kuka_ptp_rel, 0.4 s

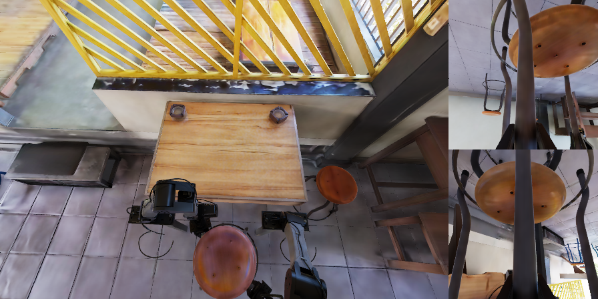R joints 166 137 69 -40 34 -59, -262 -150 -96, 39 48 -79, -77 64 1, 21. L joints -85 121 27 13 35 -107, -72 73 -102, -55 -17 -82, 31 -95 -1, 21. Camera -119 -40 942, 46 3 -89, 4 -100 -1

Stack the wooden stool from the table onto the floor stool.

R: PTP_REL {A1 0.22, A2 9.04, A3 2.49, A4 6.49, A5 1.22, A6 -0.38}
R: GRIP(0.0)
L: PTP_REL {A1 0.38, A2 15.44, A3 3.63, A4 11.91, A5 0.85, A6 0.18}
L: GRIP(0.0)
